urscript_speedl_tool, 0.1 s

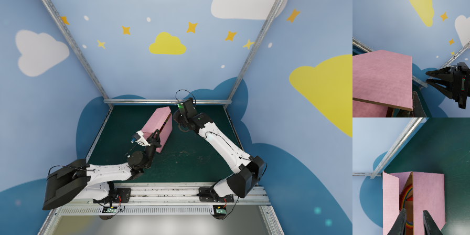R 9 527 432, -38 66 65, 68 67 -29, 21. L -105 541 337, 21 -17 96, 65 -71 -27, 3. Camera 800, 1 78 63, 100 -2 0

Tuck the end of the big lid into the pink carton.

speedl(in_tool([0.000, 0.000, 0.000, 0.00, 0.00, 0.00]), a=5) # right
rq_move(195) # right
speedl(in_tool([-0.012, -0.014, 0.000, -0.11, 0.01, 0.50]), a=5) # left
rq_move(255) # left
